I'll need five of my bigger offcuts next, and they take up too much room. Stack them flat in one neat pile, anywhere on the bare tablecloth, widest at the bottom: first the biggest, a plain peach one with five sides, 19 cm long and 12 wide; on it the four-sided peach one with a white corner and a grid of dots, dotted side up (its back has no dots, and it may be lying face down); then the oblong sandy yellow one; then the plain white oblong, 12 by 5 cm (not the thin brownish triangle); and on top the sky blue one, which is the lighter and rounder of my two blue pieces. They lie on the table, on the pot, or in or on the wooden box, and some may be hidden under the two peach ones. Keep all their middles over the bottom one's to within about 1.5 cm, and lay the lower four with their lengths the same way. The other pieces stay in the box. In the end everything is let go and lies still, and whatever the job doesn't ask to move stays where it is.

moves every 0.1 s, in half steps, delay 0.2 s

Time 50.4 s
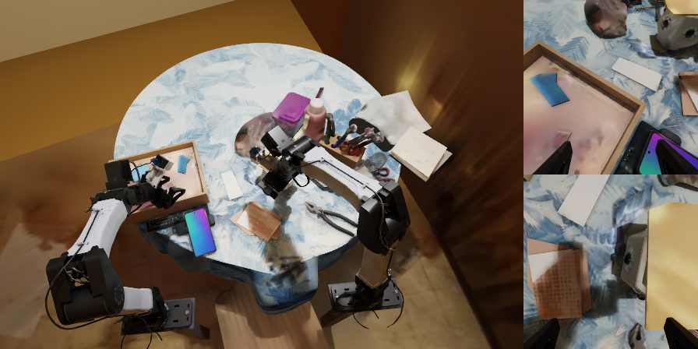C557 R504702376480595523562494578093 L425701370551563559578496437074

R527494519482496493500
R525502513482496493500
R522504509484496493500
R517504519486498495500
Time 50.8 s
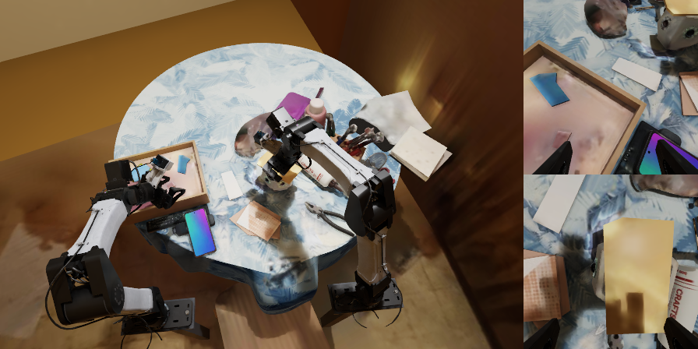C557 R508700385483596521563495578093 L425701370551563559578496437074

R519506513486500497500
R518510505486500497500
R514512499488498497500
R510512497488498497500
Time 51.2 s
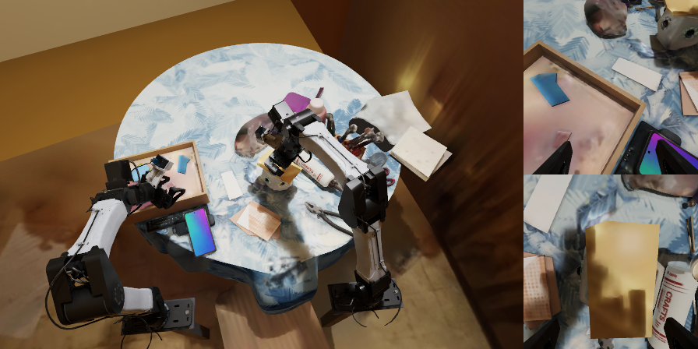C557 R509701390485597518562495578093 L425701370551563559578496437074

R510512498488498499500
R510512500490500500500
R510512500490500500500
R508510498490500500500
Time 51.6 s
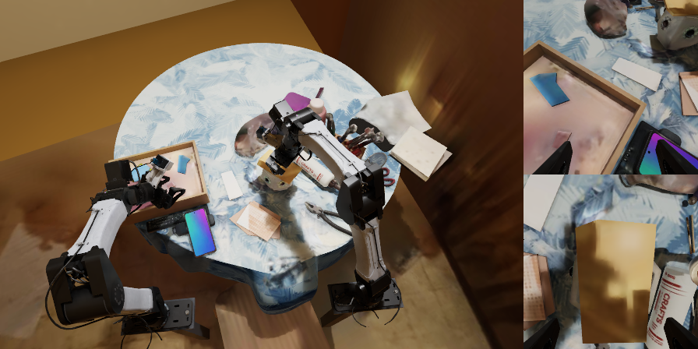C557 R510703392487598517562495579093 L425701370551563559578496437074

R506506496490500500500
R506504492490500500500
R507500488490502502500
R507500488492502502500
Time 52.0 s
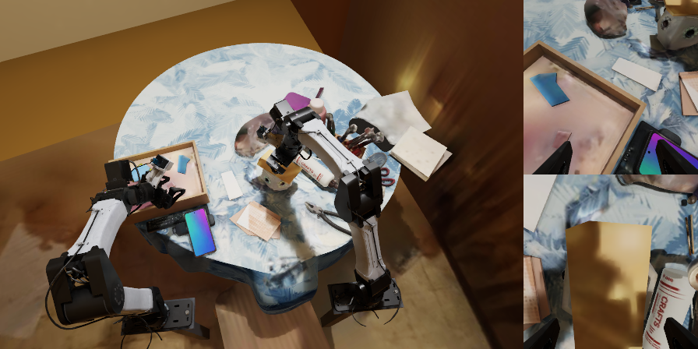C557 R511705393487598516562495579093 L425701370551563559578496437074

R507500488492502502500
R507500488492502502500
R507500486492502502500
R507500486492502502500
R505500486492500500500
R505500486492500500500
R505500486492500500500
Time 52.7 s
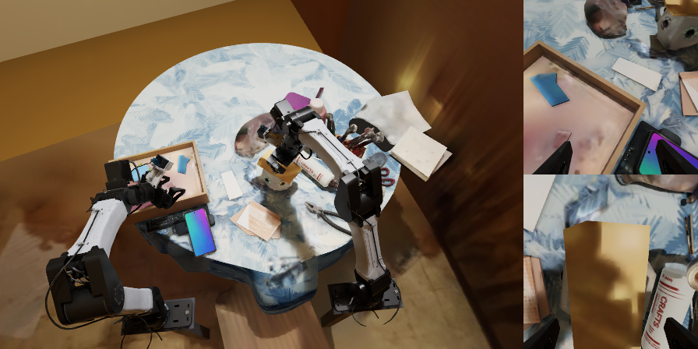C557 R511705393487598516562495578093 L425701370551563559578496437074

R503500488492500500500
R503500488492500502500
R502500490494500502500
R502500490494500502500
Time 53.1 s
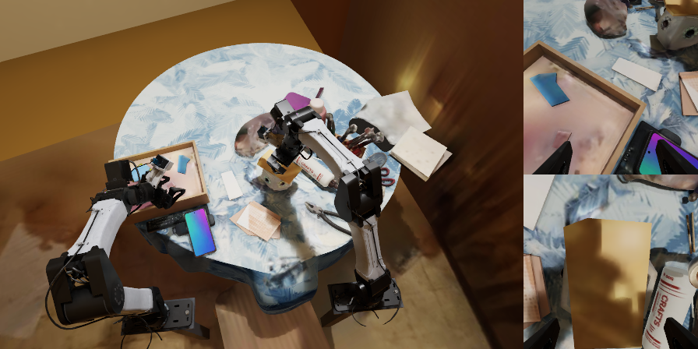C557 R511705393487598515562496578093 L425701370551563559578496437074

R502500490494500500500
R502500490494500500500
R502500490494500500500
R502500490494500500500
R502500490494500500500
R502500492
R500500496
hold
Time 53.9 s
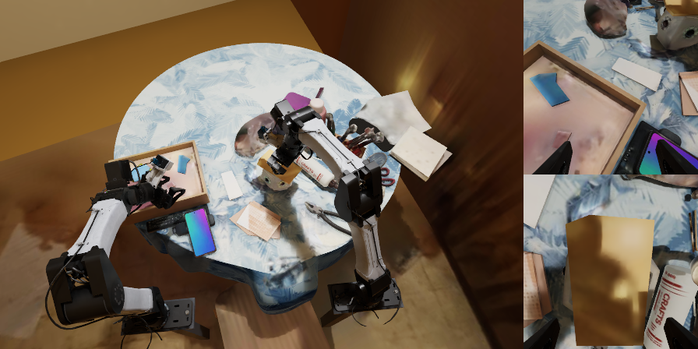C557 R511704392487598514562497579093 L425701370551563559578496437074

hold
hold
hold
hold
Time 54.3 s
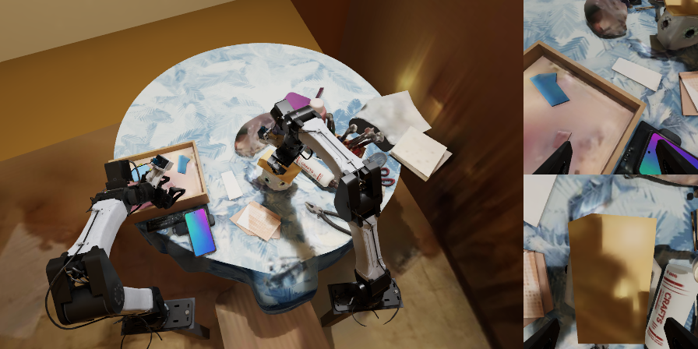C557 R511705392487598513562498579093 L425701370551563559578496437074

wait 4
R502512500
R502520500
R502528500
R502530498
R500522500
R500516502
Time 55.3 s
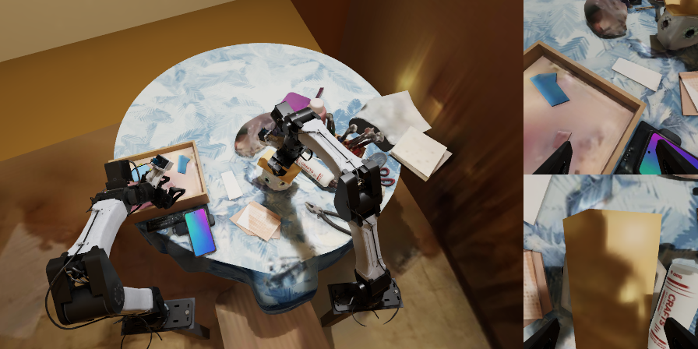C557 R512708391488599511562499579093 L425701370551563559578496437074

R498512502
R500512502
R500510502
hold
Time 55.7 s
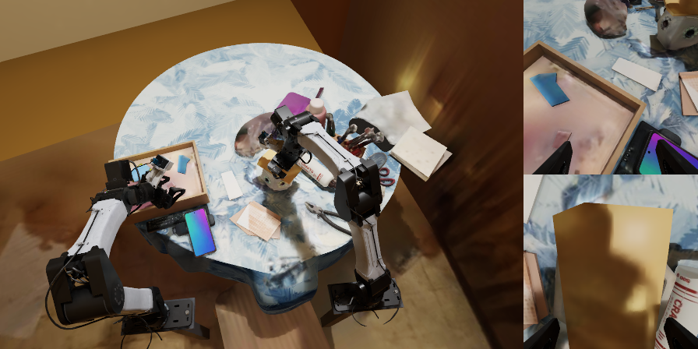C557 R512712391488599511562499578093 L425701370551563559578496437074

hold
hold
hold
hold
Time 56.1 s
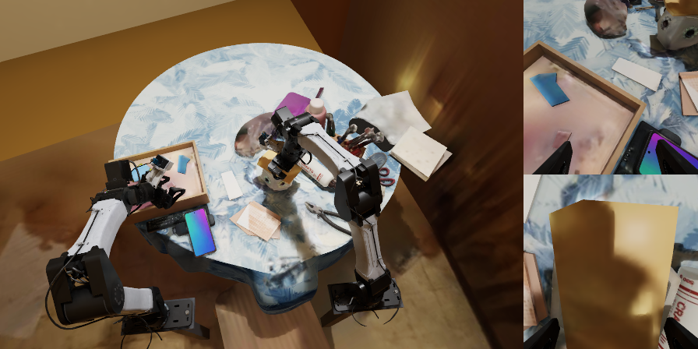C557 R512712391487599510562500579093 L425701370551563559578496437074

hold
hold
hold
hold
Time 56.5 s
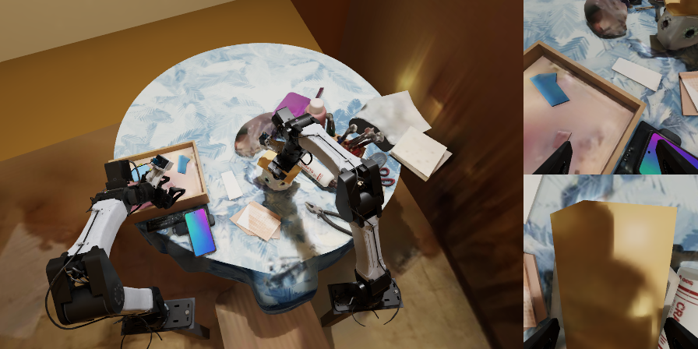C557 R512712391487598512562499579093 L425701370551563559578496437074

R500498502502502498460
R500498502502502498460
R502496498500502498460
R504496496498502498460
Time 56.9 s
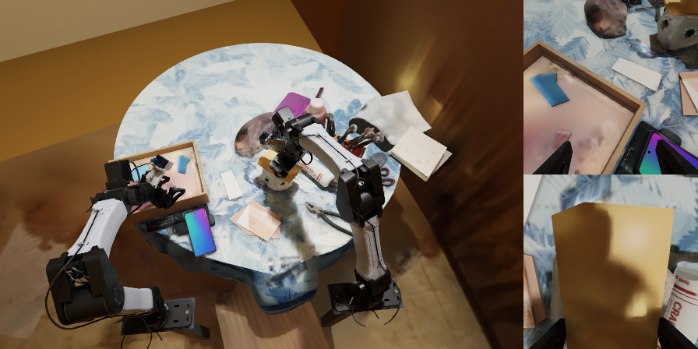C557 R512712392487598513562498578080 L425701370551563559578496437074

R502496496498502500460
R502472494
R500446492
R489428475
R478418459496500500490
